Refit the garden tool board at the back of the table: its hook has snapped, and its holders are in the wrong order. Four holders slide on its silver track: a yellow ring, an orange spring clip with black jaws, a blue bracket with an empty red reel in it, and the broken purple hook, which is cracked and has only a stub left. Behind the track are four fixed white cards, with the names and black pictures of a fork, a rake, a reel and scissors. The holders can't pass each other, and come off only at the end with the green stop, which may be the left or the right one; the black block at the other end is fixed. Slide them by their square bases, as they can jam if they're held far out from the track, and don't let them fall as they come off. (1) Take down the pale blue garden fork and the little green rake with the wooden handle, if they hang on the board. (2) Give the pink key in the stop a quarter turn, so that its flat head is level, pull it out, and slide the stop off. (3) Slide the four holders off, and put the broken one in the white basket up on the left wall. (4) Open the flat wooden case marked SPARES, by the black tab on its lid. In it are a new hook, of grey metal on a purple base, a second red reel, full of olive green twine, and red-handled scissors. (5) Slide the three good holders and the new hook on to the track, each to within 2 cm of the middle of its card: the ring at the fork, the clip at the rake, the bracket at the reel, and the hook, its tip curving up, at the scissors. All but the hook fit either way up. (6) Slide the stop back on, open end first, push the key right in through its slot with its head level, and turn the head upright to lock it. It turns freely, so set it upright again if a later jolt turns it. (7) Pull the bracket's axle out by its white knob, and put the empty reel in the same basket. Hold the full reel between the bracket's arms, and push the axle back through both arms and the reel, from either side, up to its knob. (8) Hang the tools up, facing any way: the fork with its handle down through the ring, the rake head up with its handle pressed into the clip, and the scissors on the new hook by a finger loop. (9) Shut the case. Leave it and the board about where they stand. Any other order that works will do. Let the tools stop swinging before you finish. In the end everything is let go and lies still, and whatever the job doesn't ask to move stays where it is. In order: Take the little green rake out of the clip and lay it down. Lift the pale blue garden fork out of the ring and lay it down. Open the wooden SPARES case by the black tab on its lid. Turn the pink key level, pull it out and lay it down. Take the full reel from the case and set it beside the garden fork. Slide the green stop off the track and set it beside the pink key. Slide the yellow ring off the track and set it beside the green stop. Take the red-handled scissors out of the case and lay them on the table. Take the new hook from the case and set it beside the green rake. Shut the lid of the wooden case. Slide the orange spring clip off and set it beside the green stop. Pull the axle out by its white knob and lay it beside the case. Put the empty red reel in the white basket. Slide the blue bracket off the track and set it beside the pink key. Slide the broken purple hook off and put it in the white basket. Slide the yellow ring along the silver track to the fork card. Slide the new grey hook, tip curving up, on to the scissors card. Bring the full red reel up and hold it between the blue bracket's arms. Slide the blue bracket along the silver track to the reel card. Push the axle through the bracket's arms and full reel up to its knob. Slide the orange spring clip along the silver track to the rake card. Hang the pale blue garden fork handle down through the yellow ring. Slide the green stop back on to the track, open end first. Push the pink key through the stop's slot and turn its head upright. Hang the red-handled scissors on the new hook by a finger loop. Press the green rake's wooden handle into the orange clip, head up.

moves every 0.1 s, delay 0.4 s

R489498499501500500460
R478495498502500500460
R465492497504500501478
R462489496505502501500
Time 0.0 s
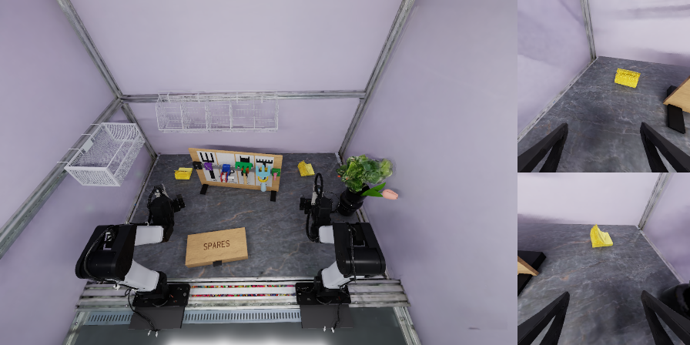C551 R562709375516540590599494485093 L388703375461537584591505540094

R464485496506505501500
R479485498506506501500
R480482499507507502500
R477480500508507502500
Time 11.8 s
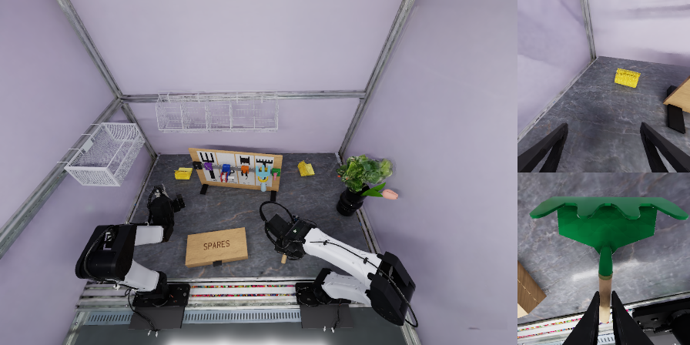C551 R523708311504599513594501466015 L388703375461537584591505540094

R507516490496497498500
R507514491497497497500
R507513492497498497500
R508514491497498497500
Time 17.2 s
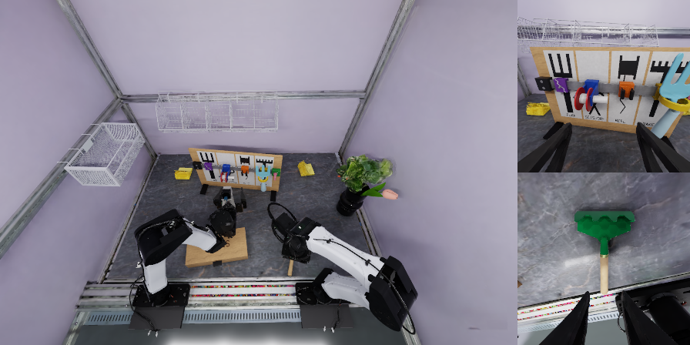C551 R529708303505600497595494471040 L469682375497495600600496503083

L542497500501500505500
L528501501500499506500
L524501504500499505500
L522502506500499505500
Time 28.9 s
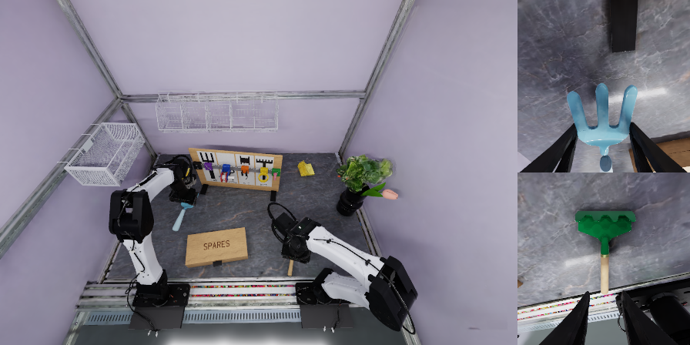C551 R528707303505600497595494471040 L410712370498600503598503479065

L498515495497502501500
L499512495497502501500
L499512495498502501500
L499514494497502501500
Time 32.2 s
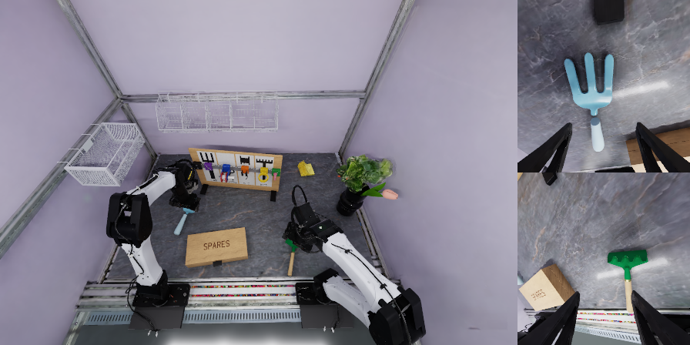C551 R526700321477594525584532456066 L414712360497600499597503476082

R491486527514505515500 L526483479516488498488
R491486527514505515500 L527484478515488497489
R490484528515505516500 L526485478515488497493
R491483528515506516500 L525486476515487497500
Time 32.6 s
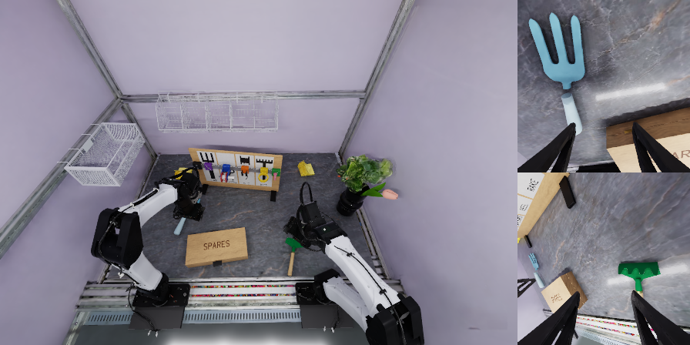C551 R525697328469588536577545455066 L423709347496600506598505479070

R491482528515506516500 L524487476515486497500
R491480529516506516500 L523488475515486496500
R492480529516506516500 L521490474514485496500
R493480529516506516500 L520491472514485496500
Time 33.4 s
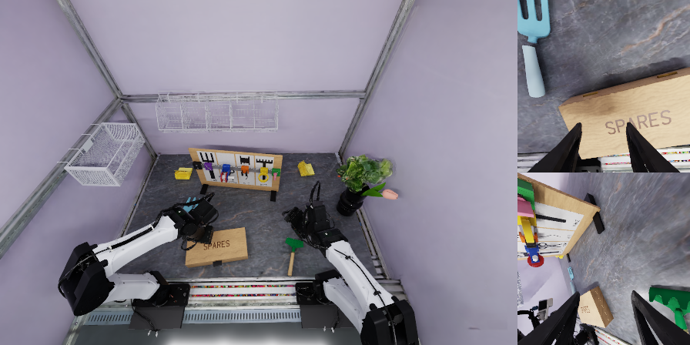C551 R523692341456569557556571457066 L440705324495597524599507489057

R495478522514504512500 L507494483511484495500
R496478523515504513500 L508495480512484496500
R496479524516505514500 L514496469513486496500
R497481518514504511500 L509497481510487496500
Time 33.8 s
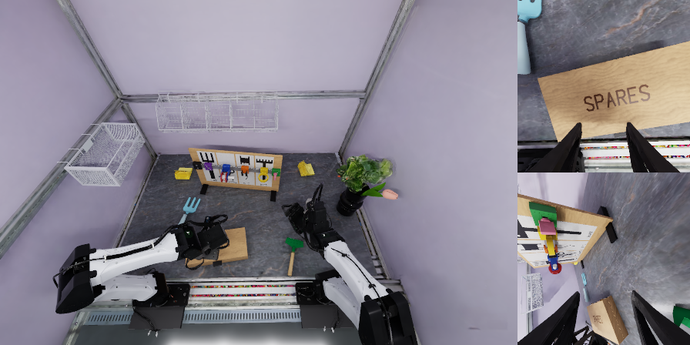C551 R522690348453558567544581461066 L447705312495594533600508494057

R496474521517505513500 L511496484511485495500
R496470526519507515500 L515496482512484493500
R497474523517506514500 L517496482511488494500
R498471525519508515500 L510502496508490493500
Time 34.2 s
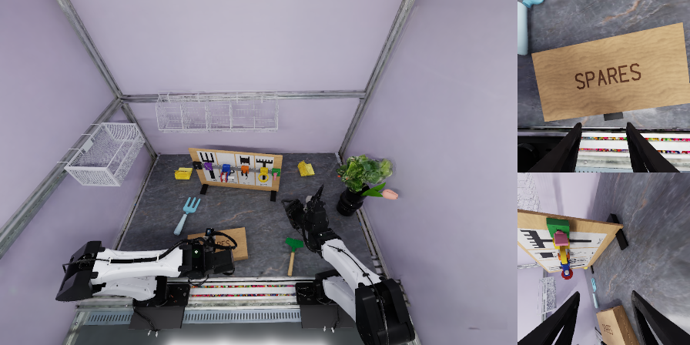C551 R521688354452548573534587465066 L451706301492592539600508500057

R497464527522508517500 L503506511506490493500
R497468521519507514500 L501504513505493494500
R498468519519506514500 L501503510504496496500
R498464517519506513500 L504499506504497496500
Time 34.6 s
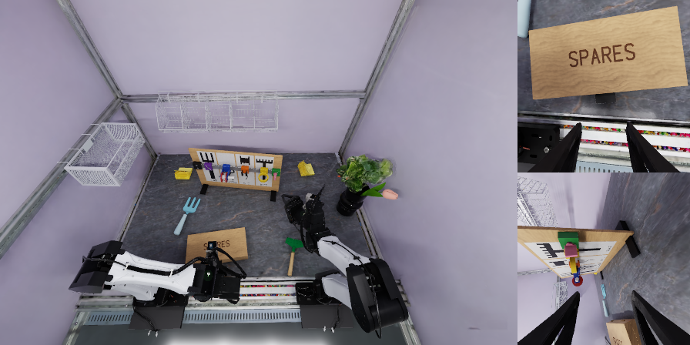C551 R520686361452537580523593470066 L455708294489588545599508508057

R497469517517505512500 L503498505503498496500
R497470515515504510500 L502498505503498496500
R497468514515503508500 L502497505503498496500
R496469512513502506500 L501497504503498497500
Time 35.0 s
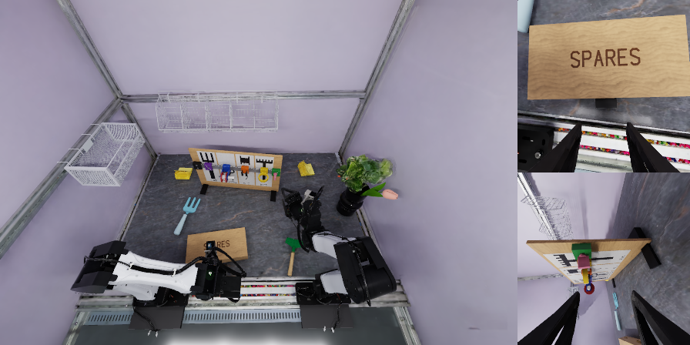C551 R520683368455523586510597479066 L455710296489588547599505513057

R495474510511501504500 L501497503502498497500
R495478509509501503500 L501497502
R495482509508500503500 L500498501
R495484508507500502500
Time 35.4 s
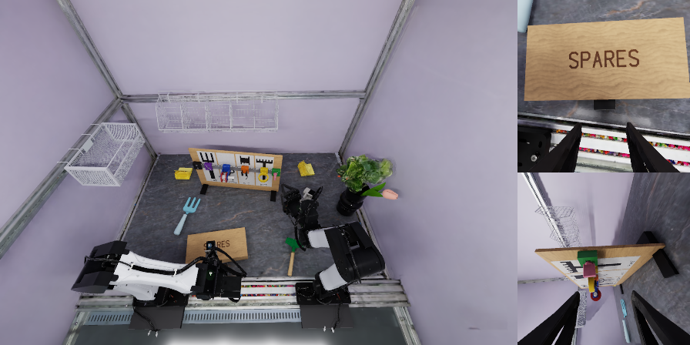C551 R519682373457516589503599484066 L455710296489587548599504514057

R496485505507500502500
R497484502506500502500
R497485501506500502500
R497486501506500502500
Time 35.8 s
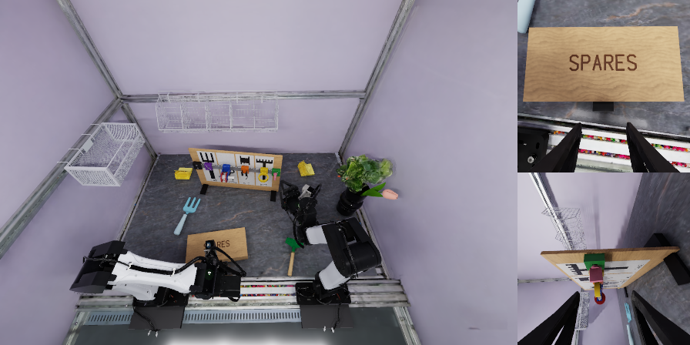C551 R518679376457512590501599488066 L456710297491587549599501516057

R497486501506500502500
R498486500506500502500
R498487500505500502500
R499491500504500501500
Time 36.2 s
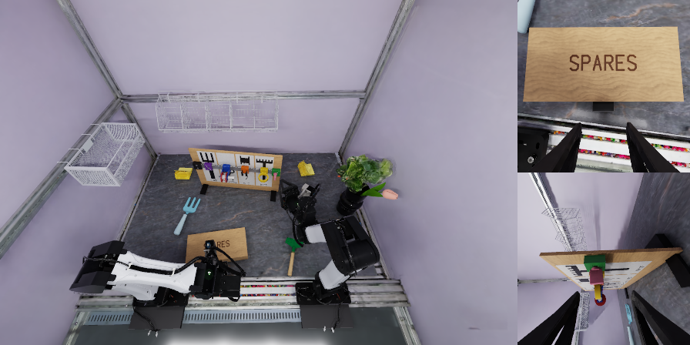C551 R518679377458511590501599488066 L456710297491587549599501516057

R499494500
R500497500
hold
hold
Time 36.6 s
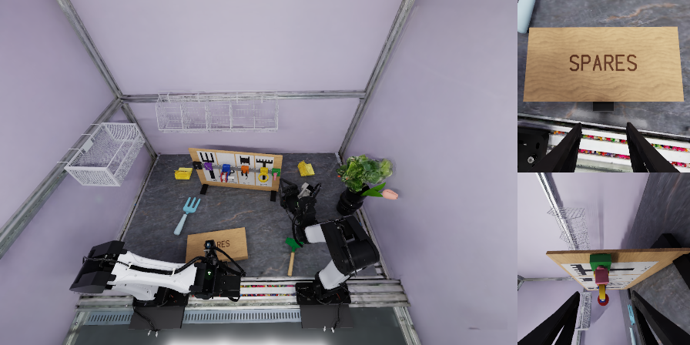C551 R517676377458507590500600492066 L456710297491587549599501516057

hold
hold
hold
hold
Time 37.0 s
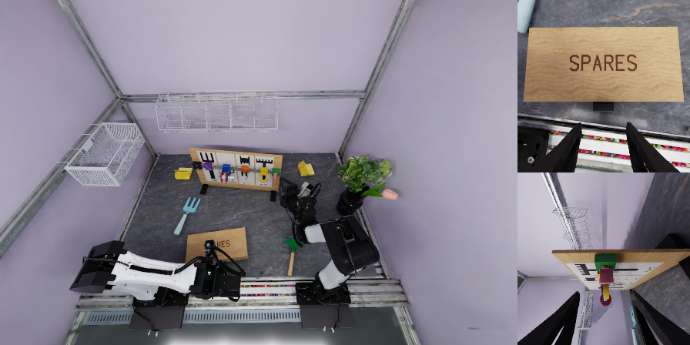C551 R517675377458505590499600494066 L456710297491587549599501516057

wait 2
L499507503
L499513507
L499516508
L503512506
L506510504
L506510504
L504511505
L503511505
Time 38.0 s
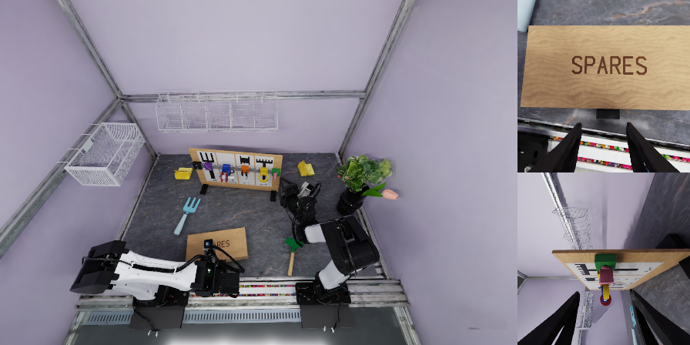C551 R517675377458505590499600494066 L454713299489587549598502518057

L504510505
L504510504
L503509503
L503506502
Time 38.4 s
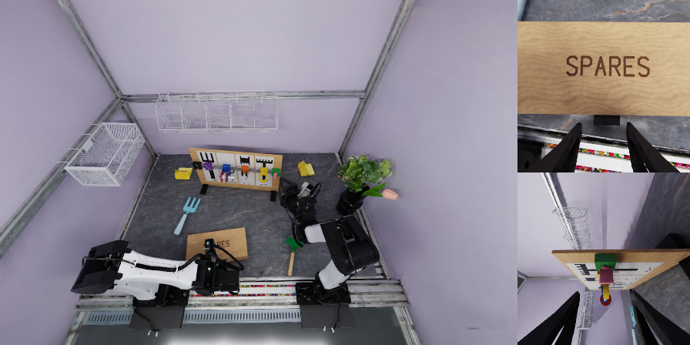C551 R517675377458505590499600494066 L454715300490587549598501517057

L504504501
L504503501
L503503501
L502502501500501501495
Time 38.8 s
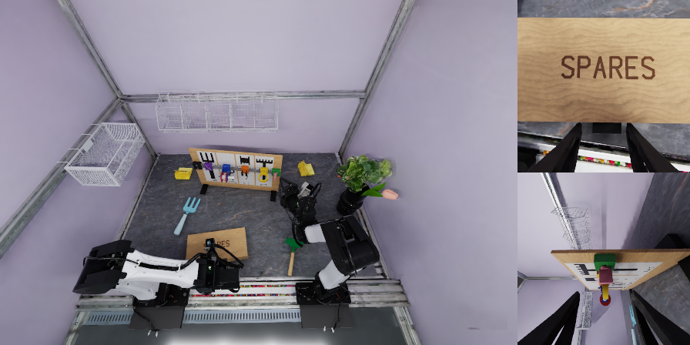C551 R517675377458506590500600494066 L454717301490587549599501517057

L502502501500501501495
L502501501501500500495
L502500500501500500495
L501499500501500500495
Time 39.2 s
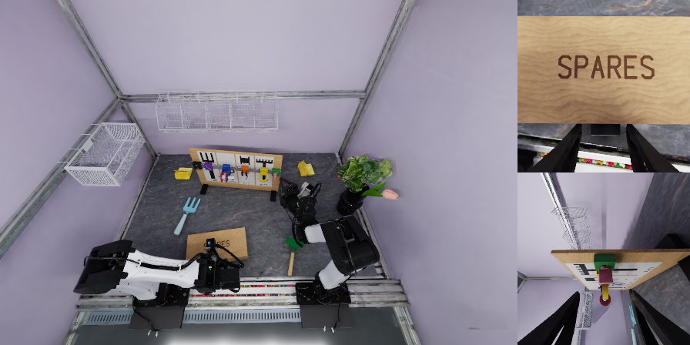C551 R517675377458506590500600494066 L455718302491587549599501517056

L501498500501500499495
L501498500501500499495
L501498500501500499495
L501499500500500500495
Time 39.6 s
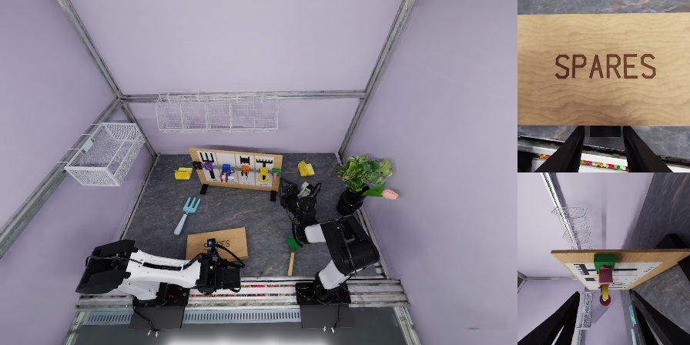C551 R517675377458506590500600494066 L455719302490587549599502516048

L500499501500500500495
L501499500500500500495
L500499500500500500495
L500499500500500500495
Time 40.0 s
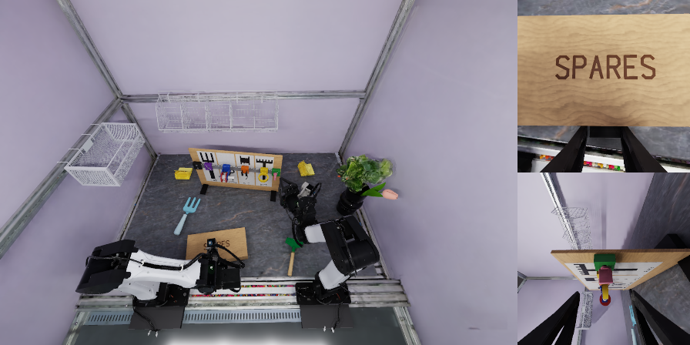C551 R517675377458506590500600494066 L455719302490587549599502516041

L499499500500500500495
L499499500500500500495
L499499500500500500509
hold
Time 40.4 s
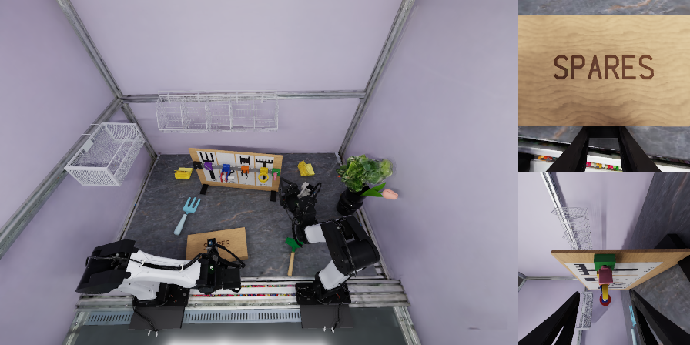C551 R517675377458506590500600494066 L455719302491587549599501516036

hold
hold
hold
R496501510 L499488502
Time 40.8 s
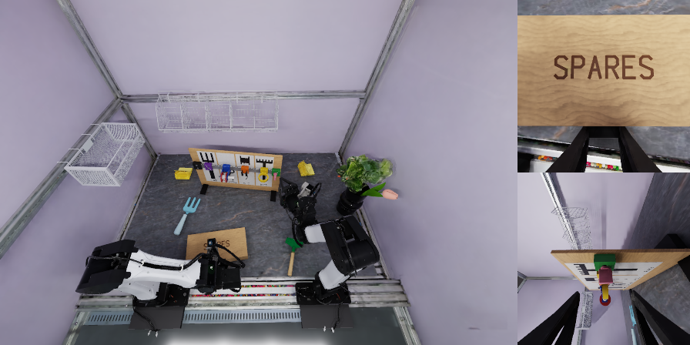C551 R517675377458506590500600494066 L455719302491587549599501516036

R491502520 L498478503
R487501528 L499469505
R486500528 L499467508
R491499517 L498468511
R496501508 L498469513
R499503502499501500494 L498470516
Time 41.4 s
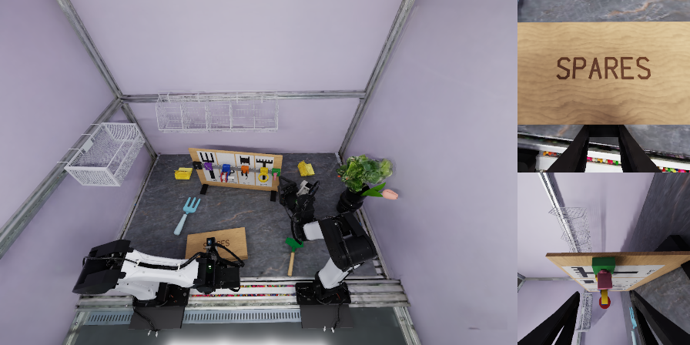C551 R516676381457506590500600493066 L455715302491587549599501516036

R499503501499501500494 L498471518
R499503501499501500488 L498472520
R499503501499501500488 L498473521
R500503501500501500488 L497475524
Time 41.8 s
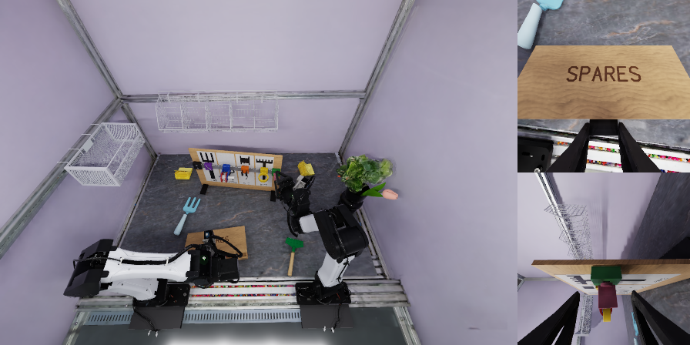C551 R513675386457505590499600494065 L454705305491587549599501516036

R500502501500501500488 L498477525
R500500501500500500488 L498479527
R500497500501500500488 L498481528
R500496500501500500488 L499483530
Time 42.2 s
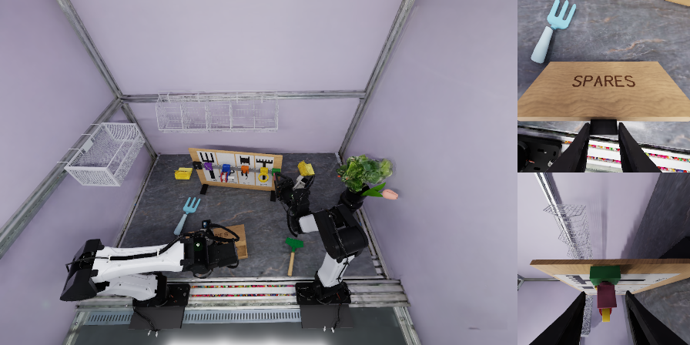C551 R513676386457505590500600494049 L453697311490587548598501517036

R500497500501500500488 L499485531
R500498500501500500488 L500489532
R500500499500500500488 L501492533501503500500
R500500499500500500488 L502495534500503500500
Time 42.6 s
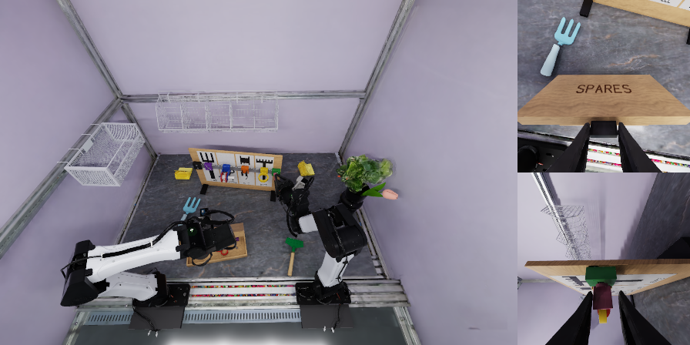C551 R513677386458506590500600493033 L452691318490587548598501518036

R500500499500500500494 L503498536500503500500
R500500499500500500494 L504502537500504500500
R500501499500500500494 L504506537500504500500
R500500499500500500504 L506508526499504499500
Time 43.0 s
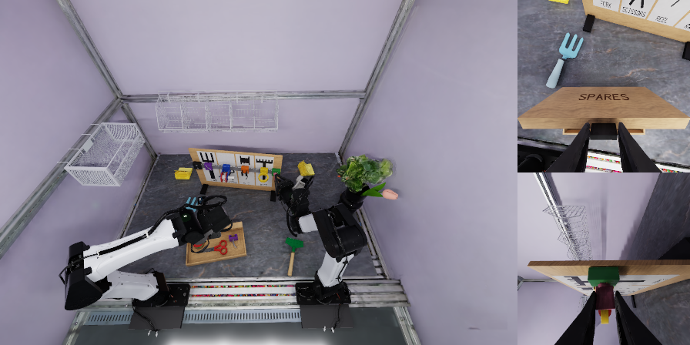C551 R513676387458505590500600494023 L449686328489587549598501519036

L507510523499504499500
L507512521498504499500
L507513522498503499500
L507513517497503499500
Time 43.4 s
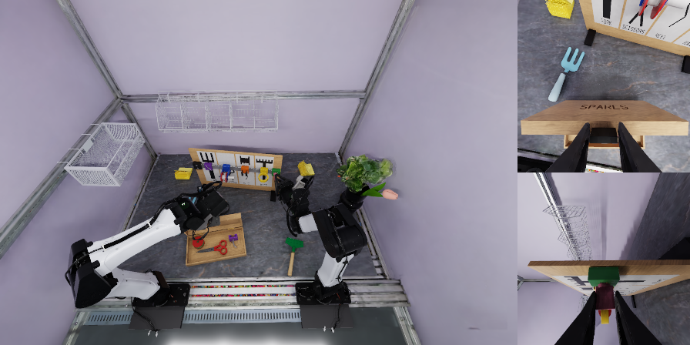C551 R513676387458505590500600494023 L448684339488586550598502519036

L509513513497503498500
L509514512497503498500
L508515512497503498500
L508515512496503498500
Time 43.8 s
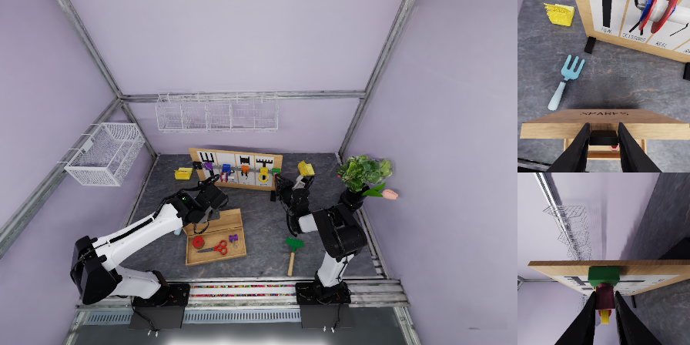C551 R513676387458505590500600494023 L447684344488585551598503519036

L509515512496503497500
L509515511496503497500
L509515509496503497500
L510514506496503497500
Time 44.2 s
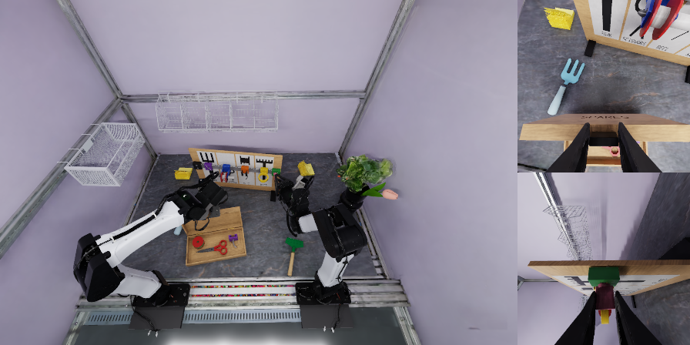C551 R513676387458505590500600494023 L446685348487585552598503519036

L510514504496503497500
L510513503496502497500
L510513502496502497500
L510513502496502497500
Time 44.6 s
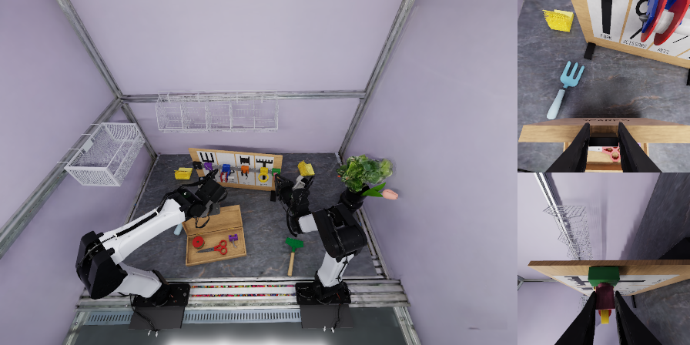C551 R513676387458505590500600494023 L446686351487585552598504518036

L510513502496502497500
L510512501496502497500
L509510499496503497500
L509508496496502497500
L509507495496502497500
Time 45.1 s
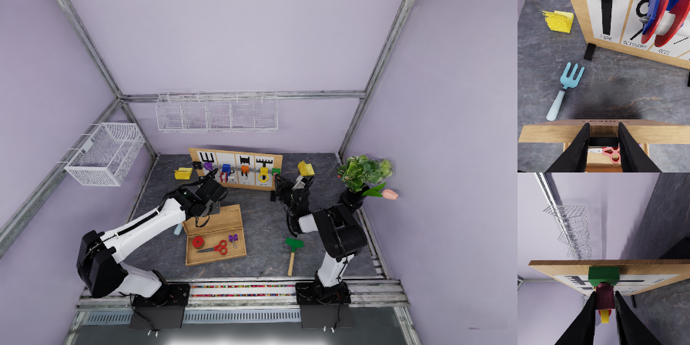C551 R513676386458505590500600494023 L445686352487584552598504518036

L508507495496502497500
L508507495497502497500
L508506494497502497500
L508506494497502497500
